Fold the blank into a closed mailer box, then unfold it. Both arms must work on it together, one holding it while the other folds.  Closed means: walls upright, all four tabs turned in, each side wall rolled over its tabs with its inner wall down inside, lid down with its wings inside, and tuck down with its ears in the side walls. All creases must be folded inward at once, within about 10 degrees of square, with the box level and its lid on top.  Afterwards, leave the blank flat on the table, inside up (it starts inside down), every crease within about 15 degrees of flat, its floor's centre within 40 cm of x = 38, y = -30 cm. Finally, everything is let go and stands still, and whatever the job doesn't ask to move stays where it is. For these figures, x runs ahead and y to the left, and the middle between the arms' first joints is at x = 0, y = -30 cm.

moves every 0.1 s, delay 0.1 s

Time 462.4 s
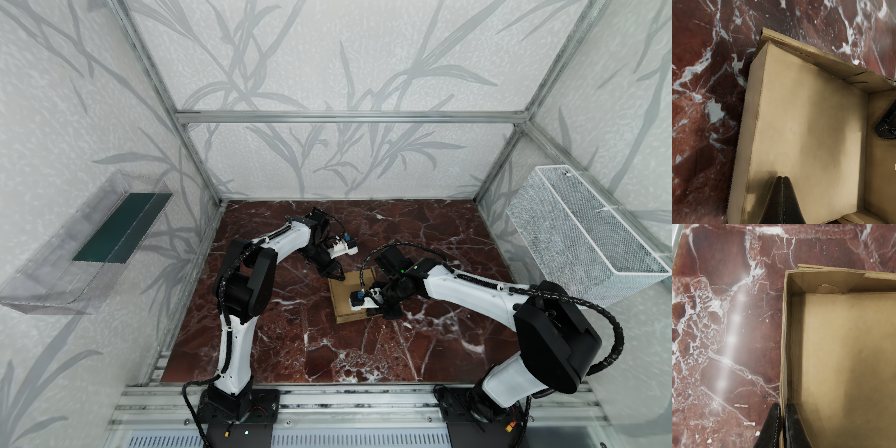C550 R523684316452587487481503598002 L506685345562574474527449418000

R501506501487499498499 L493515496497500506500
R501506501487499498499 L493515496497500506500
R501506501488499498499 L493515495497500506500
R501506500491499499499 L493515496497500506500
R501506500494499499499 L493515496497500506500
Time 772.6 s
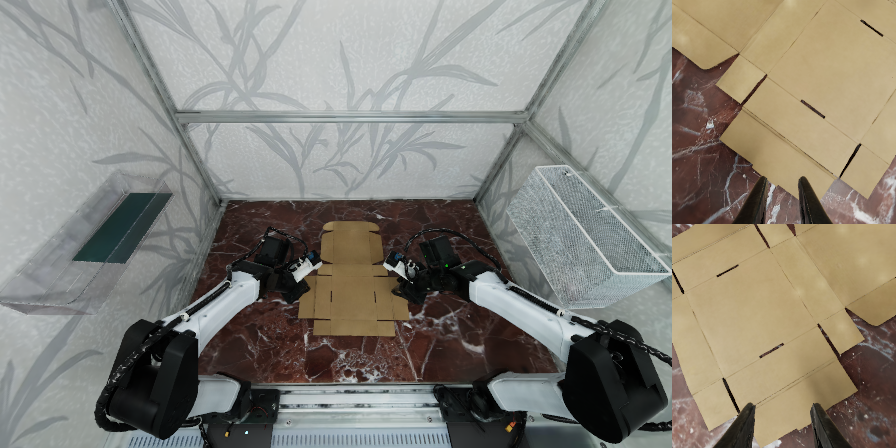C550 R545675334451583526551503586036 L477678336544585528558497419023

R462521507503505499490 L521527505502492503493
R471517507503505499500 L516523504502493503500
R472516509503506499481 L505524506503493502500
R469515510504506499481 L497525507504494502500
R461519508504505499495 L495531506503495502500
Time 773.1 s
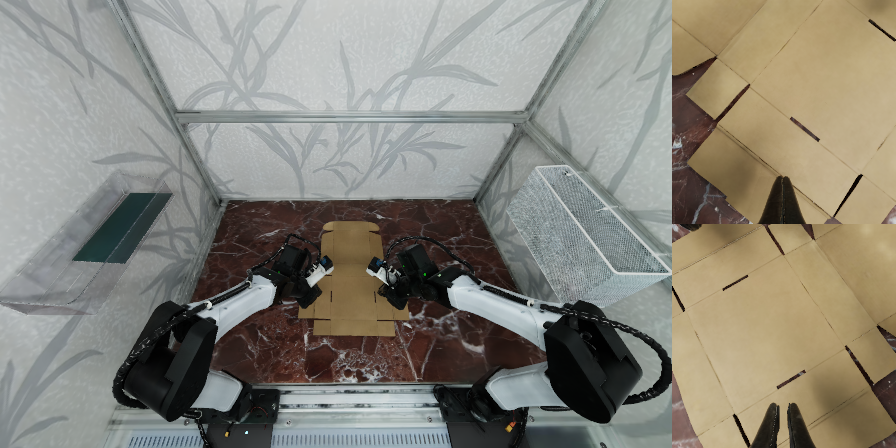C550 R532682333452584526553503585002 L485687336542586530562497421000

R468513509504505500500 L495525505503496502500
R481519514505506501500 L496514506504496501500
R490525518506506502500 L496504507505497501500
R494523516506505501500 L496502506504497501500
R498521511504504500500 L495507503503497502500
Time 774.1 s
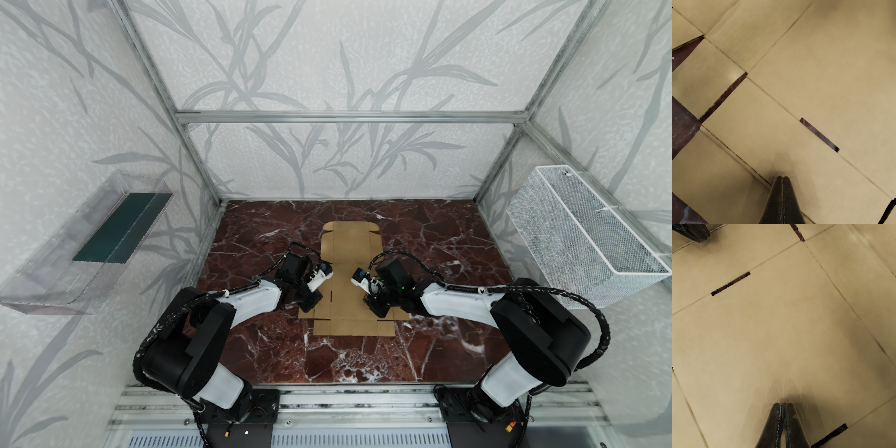C550 R524696332453584528554503584000 L484696337541586531563498422000

R504513503500503496500 L490516493498498504500
R507515501499504495500 L489518490496499505500
R507515501499504495500 L489518490496499505500
R507514501499503495500 L490517489497499505500
R507514501499503495500 L490515489497499505500
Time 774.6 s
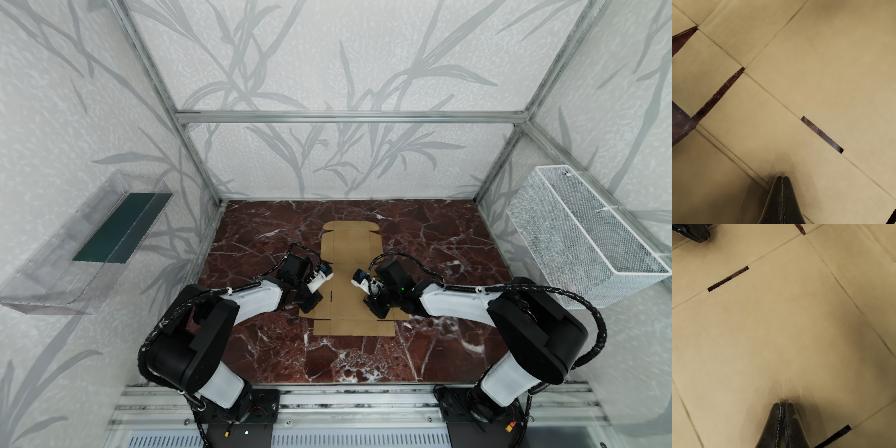C550 R524697332453584528554503584000 L484697337541586530563497423000

R506514501499503495500 L490516489497499505500
R506514500500503495500 L492502495500498503500
R506514500499503495500 L495488501503498502500
R506514501499503496500 L496486502503497502500
R506514501499503496500 L496475503504498502500
R506514501499503495500 L496467505504497501500
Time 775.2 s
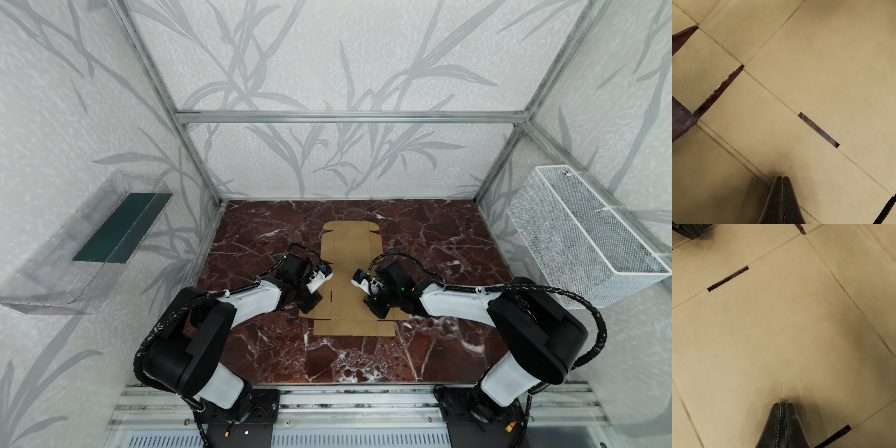C550 R524697332453584528554503584000 L484696336541586530563497423000

R506514500500503495500 L486474505503495502500
R506514500500503495500 L476486503501492503500
R506514501499503495500 L467500500499491505500
R506514501499503495500 L463504499498490505500
R506514501499503495500 L473511498499493505500
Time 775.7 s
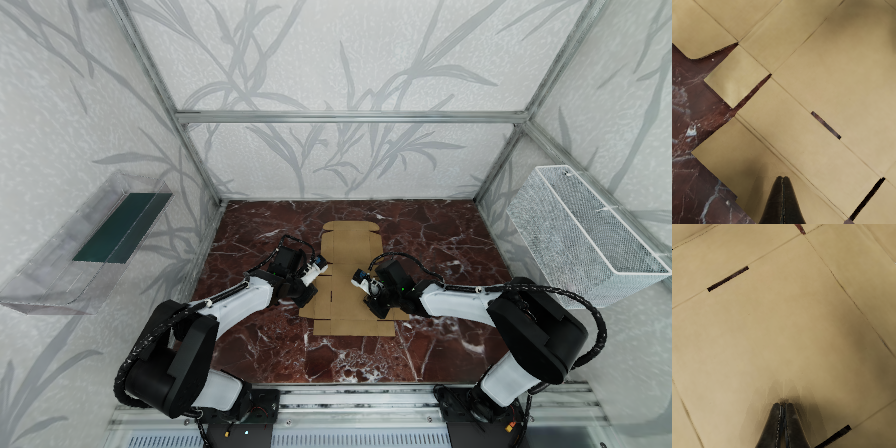C550 R524697332453584528554503584000 L479688338539586533568498426000

R506514501499503496500 L483517496500496504500
R506514501499503496500 L490521495501499504500
R506514501499503495500 L492522498502499503500
R506514500500503495500 L493521501502499503500
R506514500500503495500 L494520503503499503500
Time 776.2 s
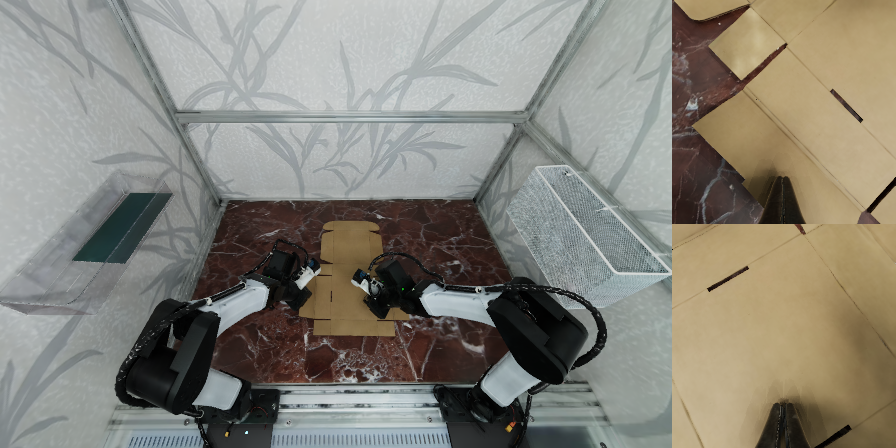C550 R524697332453584528554503584000 L475693336536588532570496429000

R507514501499503495500 L493517501502499503500
R507514501499503495500 L491516496500499504500
R506514501499503495500 L491512496500499504500
R506514500499503495500 L492510497500499504500
R502501504501503498500 L493498500502498503500
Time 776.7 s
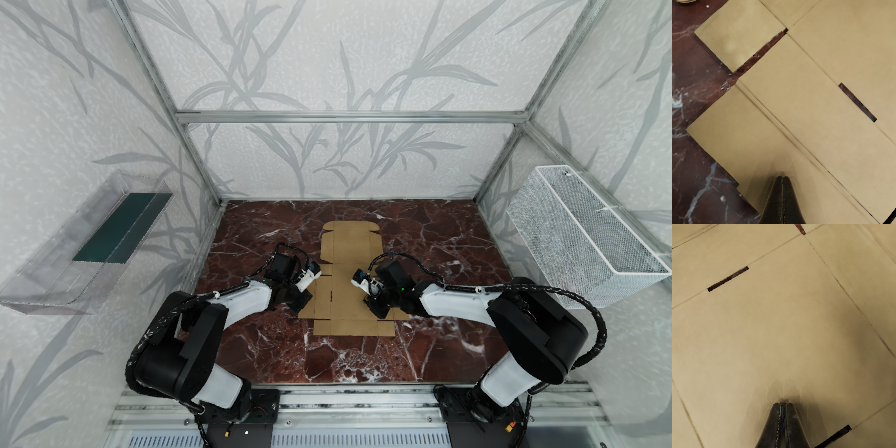C550 R524697332453584528554503584000 L475697336536588531570496429000

R498487508503503500500 L494487504504498502500
R498468508503503500500 L494467504504498502500
R498449509503503499500 L495447505505498502500
R510447513504503500518 L486445506505500501530
R526460512503503499518 L475456502503502501530
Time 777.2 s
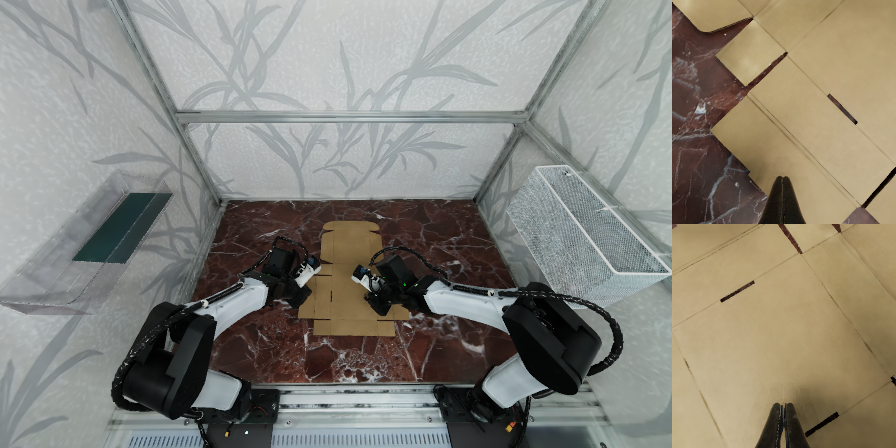C550 R524691332453584528554503584000 L476690337537587532570497429000

R542479507500502497513 L466473496500505502520
R533493503498501496500 L475487491498506502500
R530493500499498497519 L479483492500508501531
R530490499499497498519 L479476495502509499531
R537485502500497499510 L474468499504509499516
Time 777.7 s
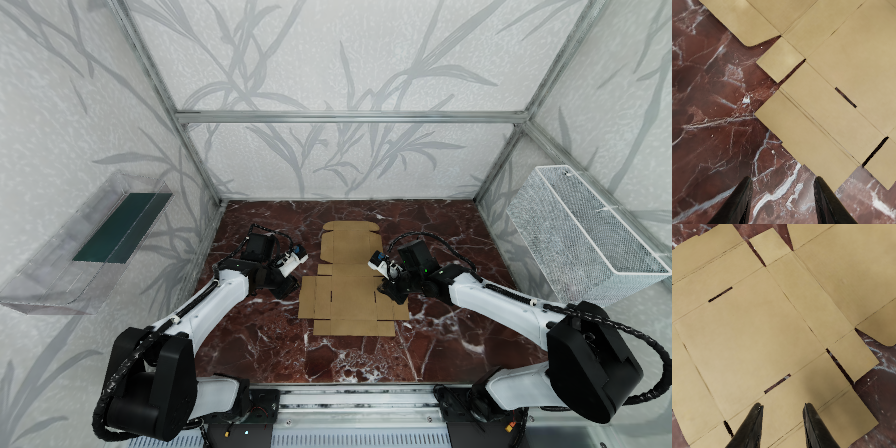C550 R534679337453583532558501582026 L467677339538586534568498427044

R528487502 L481474499504508499500
R526487501501497499519 L483475496503509499531
R527485502501496499519 L481476494502510499531
R534480505501497499510 L475470497503509498516
R526481507503498500500 L482478496502508499500
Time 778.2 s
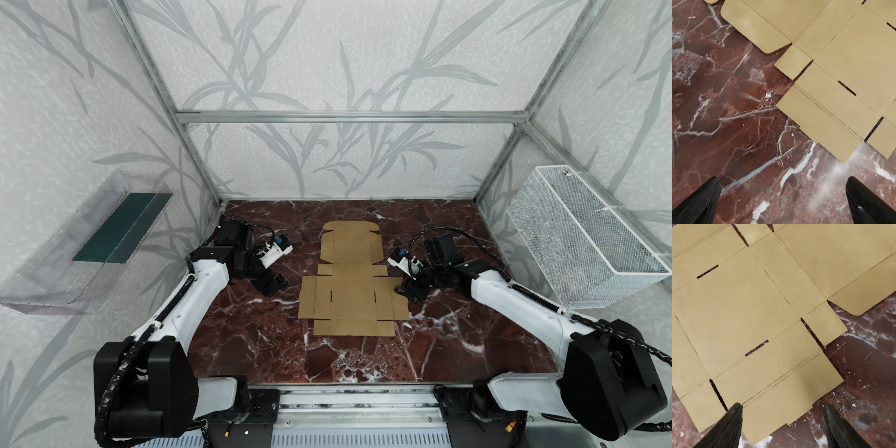C550 R550674337454584530558503581053 L456665341543583535563500423090

R524480505503496500519 L494492493500507499500
R527481504502496500519 L502503490498506499500
R532479506501497500509 L502505492498504500500
R525481506502497499500 L501504495
R519484503501495499519 L501504496
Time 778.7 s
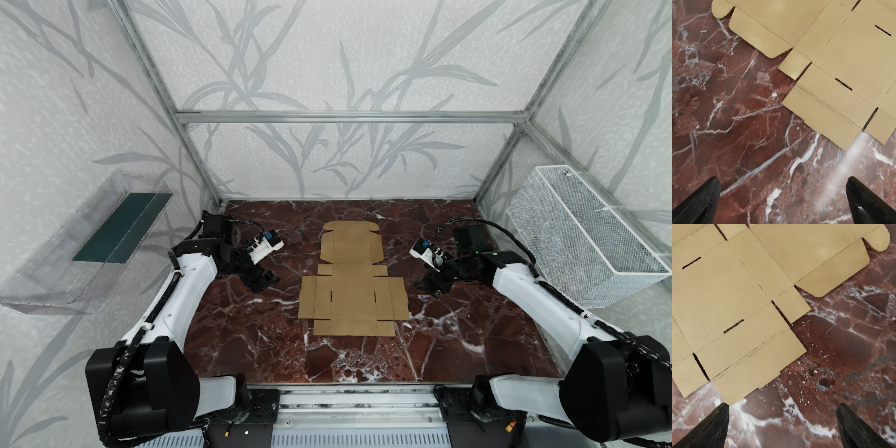C550 R563669340454583532559502580072 L452660341546582534559500419090

R516488501501495500519 L501504497
R516488502500496500510 L501503498
R515491503 L500503498
R510492503 L500503498
R508496503 L500503498
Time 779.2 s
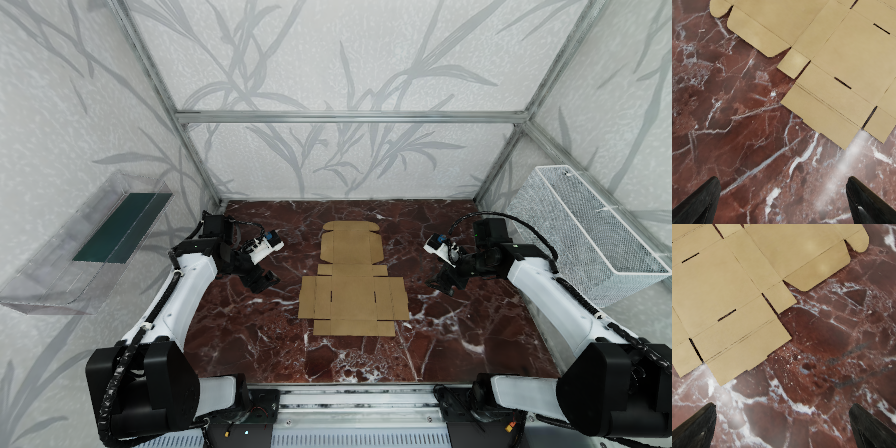C550 R571663340454583532558500582090 L452660341546582533559500419090

R507497503 L500503498
R507497503 L500503498
R507496504 L500503498
R508496505 L500503498
R505497505 L500503498
